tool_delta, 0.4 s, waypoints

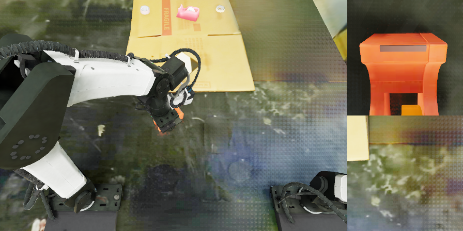R 432 272 306, 1 87 49, 100 -1 0, 94. L -21 565 278, 11 99 5, 54 -2 -84, 75. Camera 596, 1 89 46, 100 -2 0

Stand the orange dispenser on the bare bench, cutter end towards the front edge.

L509498501501504500485
